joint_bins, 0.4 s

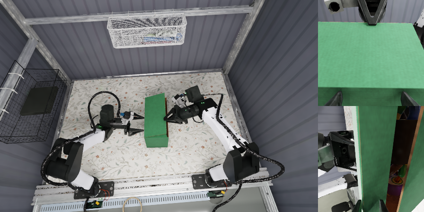R joints 16 85 71 -52 -51 30, 274 -92 211, 4 81 -58, -2 -58 -82, 21. L joints -19 95 42 27 72 24, 281 38 162, -5 -99 -14, -100 5 1, 70. Camera -87 -37 962, 51 -2 -86, -7 -100 -1

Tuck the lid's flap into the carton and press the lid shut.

125 129 118 132 134 127 58 129 128 127 129 127 128 191
